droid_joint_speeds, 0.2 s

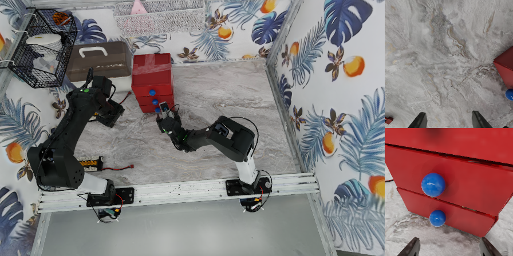R joints 56 113 53 38 33 11, 357 55 95, 89 34 -30, 36 -93 1, 59. L joints -8 87 76 -66 0 -64, 309 258 153, 22 -2 -98, 80 -57 19, 48. Camera -147 -48 909, 45 -3 -89, -7 -100 -1

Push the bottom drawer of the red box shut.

[0.00, 0.00, 0.00, -0.01, 0.00, 0.00, 0.35, 0.00, 0.00, 0.00, 0.00, 0.00, 0.00, 0.48]
